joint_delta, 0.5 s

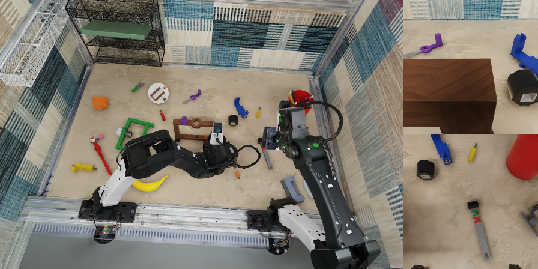R joints 15 50 57 -58 9 12, 239 -266 225, 62 1 -79, 1 -100 -1, 62. L joints -67 127 67 29 -63 -29, 327 -76 68, 97 0 -26, 0 -100 1, 18. Camera -184 -28 946, 49 1 -87, 6 -100 2

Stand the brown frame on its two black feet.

R500500500500500500501 L500499498499500500520
